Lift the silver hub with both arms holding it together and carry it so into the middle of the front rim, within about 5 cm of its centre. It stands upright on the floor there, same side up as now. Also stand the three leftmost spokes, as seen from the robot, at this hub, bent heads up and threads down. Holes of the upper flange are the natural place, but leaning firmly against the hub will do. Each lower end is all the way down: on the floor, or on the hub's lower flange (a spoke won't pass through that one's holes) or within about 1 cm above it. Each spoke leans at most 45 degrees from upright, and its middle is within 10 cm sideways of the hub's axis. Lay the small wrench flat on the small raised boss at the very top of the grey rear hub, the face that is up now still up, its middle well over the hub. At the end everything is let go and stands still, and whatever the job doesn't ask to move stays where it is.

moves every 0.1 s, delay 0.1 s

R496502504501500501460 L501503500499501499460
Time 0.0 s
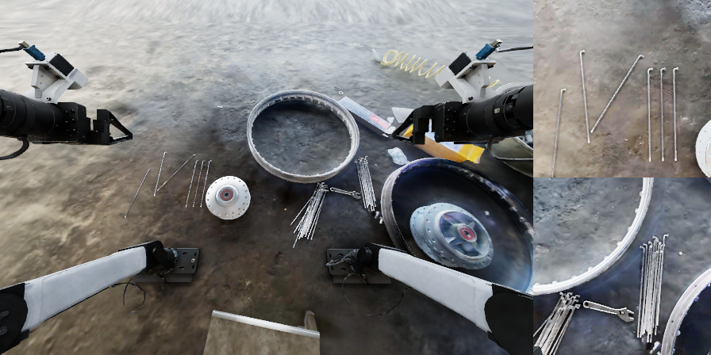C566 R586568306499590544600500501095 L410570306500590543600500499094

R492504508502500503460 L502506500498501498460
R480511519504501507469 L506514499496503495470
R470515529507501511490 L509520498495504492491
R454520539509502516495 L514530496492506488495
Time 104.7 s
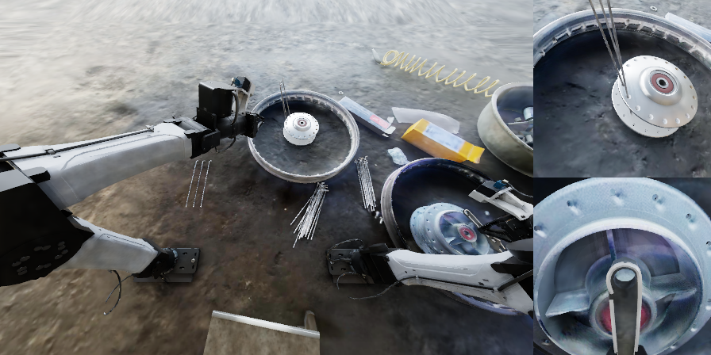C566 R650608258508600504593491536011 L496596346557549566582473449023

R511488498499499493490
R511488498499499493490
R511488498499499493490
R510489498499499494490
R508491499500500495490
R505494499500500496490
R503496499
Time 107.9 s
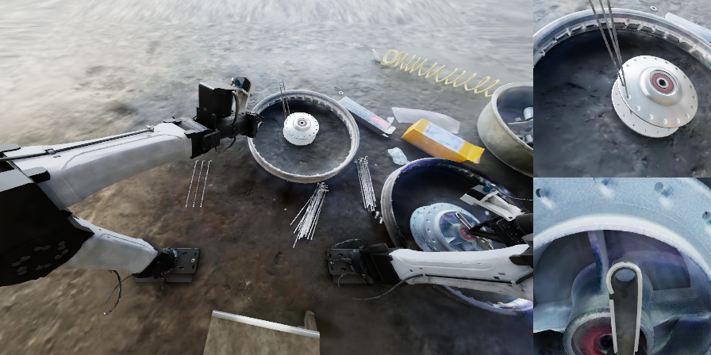C566 R654617258500600499593500537011 L496596346557549566582473449023

R497502500
R497500500
R497500500
R497500500
R497500499
R498500499
R498500499
R497500500
R497500500
R498500500
R498500499
R498500499
R498500500
R498500500
R498500500
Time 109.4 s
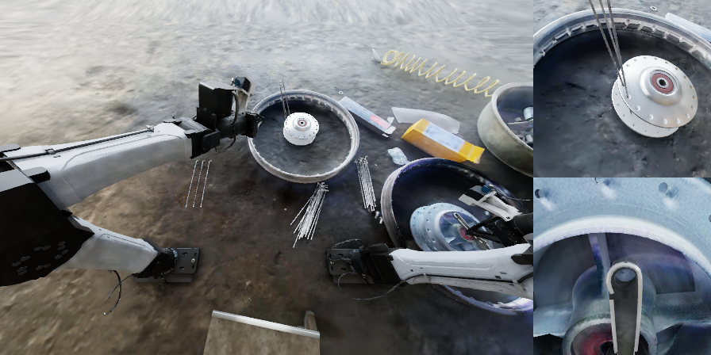C566 R653618258498600499593502537011 L496596346557549566582473449023

hold
R505500502
R506500502501500497526
R506500502501500497526
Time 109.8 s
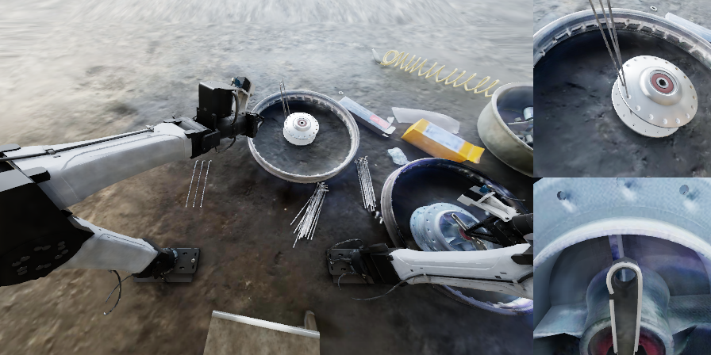C566 R651618257495600498593505537011 L496596346557549566582473449023

R506500502501500497521
R510501503502500495500
R511501503502500495500
R510501503502500495500
R510495504502500493500
R510489504503500491500
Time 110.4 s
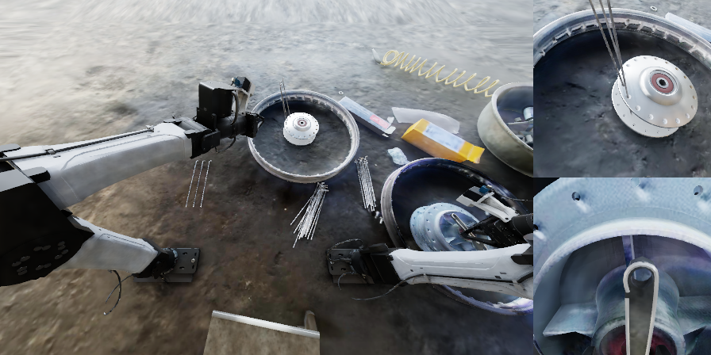C566 R650617257493600497593507537035 L496596346557549566582473449023

R510474503504500486500
R505459501506500482500
R502447501507500479500
R501443501507500478500
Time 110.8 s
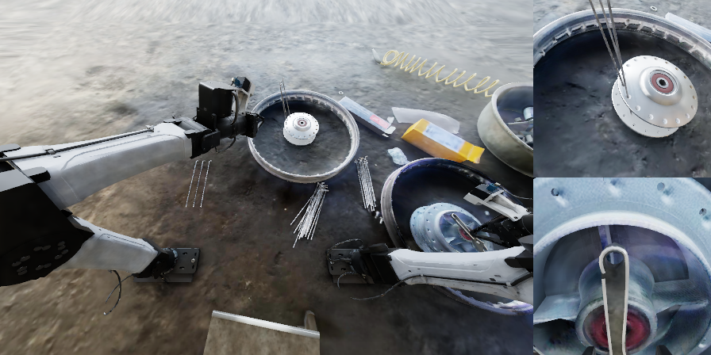C566 R653611258505600501593495537035 L496596346557549566582473449023

R501456501505500483500
R502468501504500488500
R503480502503500492500
R504485502502500494500
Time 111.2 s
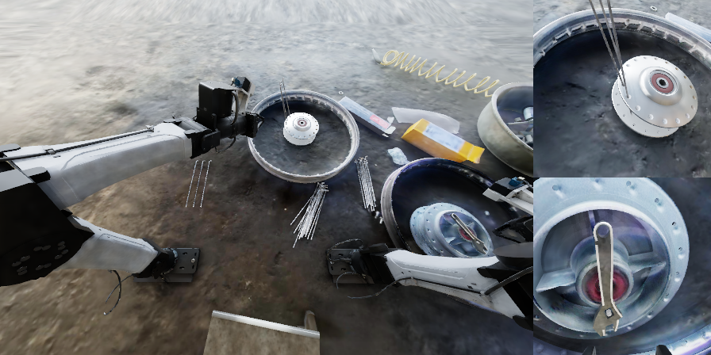C566 R652600257520598505591480536035 L496596346557549566582473449023

R503487502502500495500
R503487501502500495500
R503487501502500495500
R503487502502500495500
R503488502502500495500
R502492501501500497500
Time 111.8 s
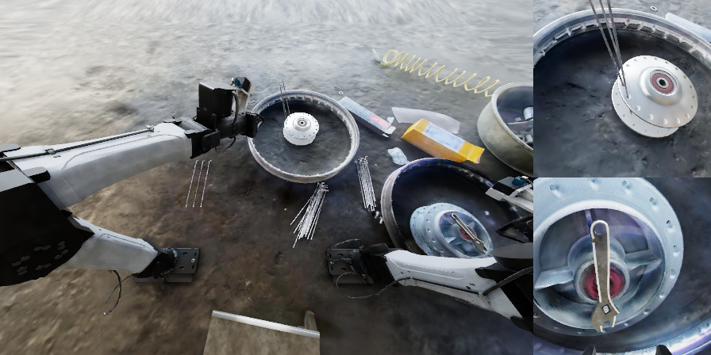C566 R652598258522597505590477536035 L496596346557549566582473449023

R501497500
hold
hold
hold
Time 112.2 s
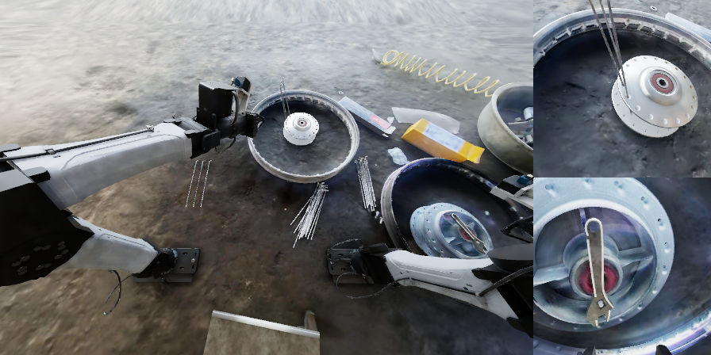C566 R652596258524597506590475536035 L496596346557549566582473449023

hold
hold
hold
hold
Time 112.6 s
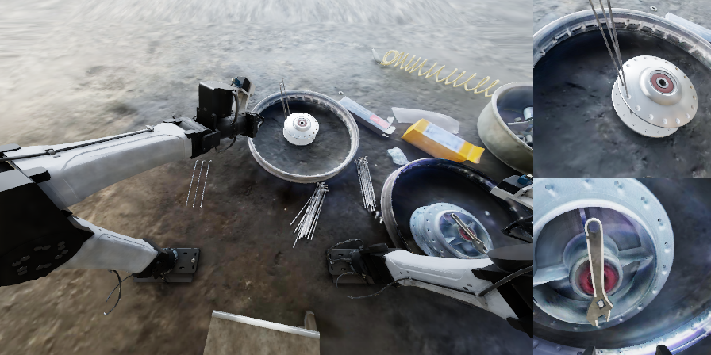C566 R652596258524597506590475536035 L496596346557549566582473449023

hold
hold
hold
hold
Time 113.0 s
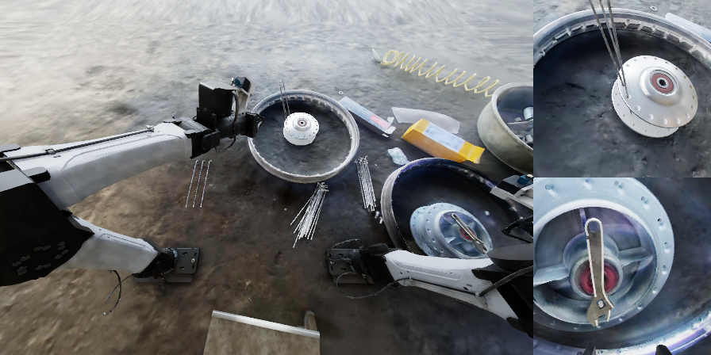C566 R652596258524597506590475536035 L496596346557549566582473449023

hold
hold
hold
hold
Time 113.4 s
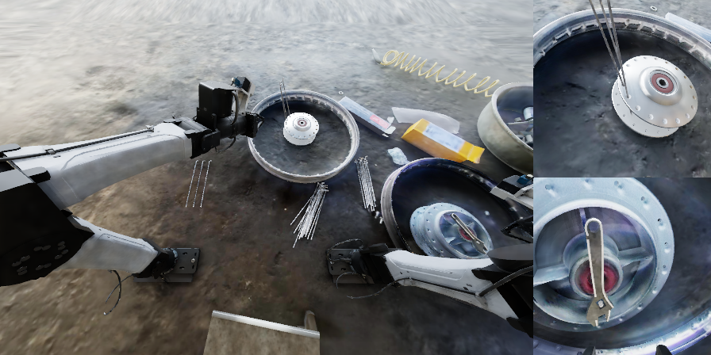C566 R652596258524597506590475536035 L496596346557549566582473449023

done
